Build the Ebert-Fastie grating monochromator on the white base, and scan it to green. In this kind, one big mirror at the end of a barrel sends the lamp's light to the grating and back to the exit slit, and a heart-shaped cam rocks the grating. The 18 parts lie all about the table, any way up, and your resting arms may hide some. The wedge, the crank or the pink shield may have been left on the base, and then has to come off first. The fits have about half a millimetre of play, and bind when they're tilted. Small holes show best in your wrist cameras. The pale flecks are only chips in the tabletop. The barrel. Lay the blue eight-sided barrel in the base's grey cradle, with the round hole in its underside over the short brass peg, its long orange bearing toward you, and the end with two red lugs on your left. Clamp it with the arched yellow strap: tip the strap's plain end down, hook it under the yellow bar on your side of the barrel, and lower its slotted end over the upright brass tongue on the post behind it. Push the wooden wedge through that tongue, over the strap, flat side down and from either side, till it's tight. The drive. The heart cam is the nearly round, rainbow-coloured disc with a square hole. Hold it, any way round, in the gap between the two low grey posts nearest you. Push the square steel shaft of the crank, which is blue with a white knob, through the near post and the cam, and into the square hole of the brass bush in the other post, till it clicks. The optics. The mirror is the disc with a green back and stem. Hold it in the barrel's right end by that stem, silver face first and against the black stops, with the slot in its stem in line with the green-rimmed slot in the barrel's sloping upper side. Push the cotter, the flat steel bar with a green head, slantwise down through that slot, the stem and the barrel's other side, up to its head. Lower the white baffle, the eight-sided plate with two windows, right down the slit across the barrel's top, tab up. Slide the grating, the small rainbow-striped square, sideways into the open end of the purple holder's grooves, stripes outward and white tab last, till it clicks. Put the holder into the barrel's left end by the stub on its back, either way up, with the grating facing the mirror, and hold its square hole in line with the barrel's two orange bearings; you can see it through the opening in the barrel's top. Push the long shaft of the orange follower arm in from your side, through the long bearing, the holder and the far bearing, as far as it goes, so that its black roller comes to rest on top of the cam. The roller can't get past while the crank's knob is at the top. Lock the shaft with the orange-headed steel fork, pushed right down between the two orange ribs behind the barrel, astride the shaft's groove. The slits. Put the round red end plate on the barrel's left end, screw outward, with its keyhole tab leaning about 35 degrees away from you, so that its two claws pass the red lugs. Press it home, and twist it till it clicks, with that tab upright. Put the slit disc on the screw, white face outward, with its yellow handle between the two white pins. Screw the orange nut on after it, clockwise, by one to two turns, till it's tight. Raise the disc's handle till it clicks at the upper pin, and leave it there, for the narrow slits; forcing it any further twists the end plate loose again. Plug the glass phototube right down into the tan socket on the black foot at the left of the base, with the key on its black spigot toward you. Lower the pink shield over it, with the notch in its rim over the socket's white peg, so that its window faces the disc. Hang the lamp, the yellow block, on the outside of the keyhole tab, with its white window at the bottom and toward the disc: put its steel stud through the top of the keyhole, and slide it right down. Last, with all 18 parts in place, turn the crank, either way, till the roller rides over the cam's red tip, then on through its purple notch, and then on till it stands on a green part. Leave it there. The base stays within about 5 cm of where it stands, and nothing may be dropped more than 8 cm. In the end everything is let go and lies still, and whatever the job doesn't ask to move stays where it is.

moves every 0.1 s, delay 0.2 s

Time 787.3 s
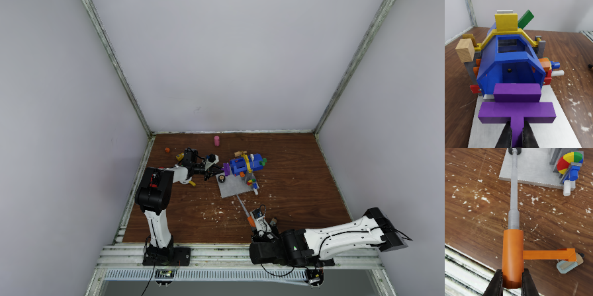C550 R531697305475572565593498538020 L498702377595528511511500401012

R508505527503507498490
R507505526502507498490
R507504523503506498490
R502503518502502498490
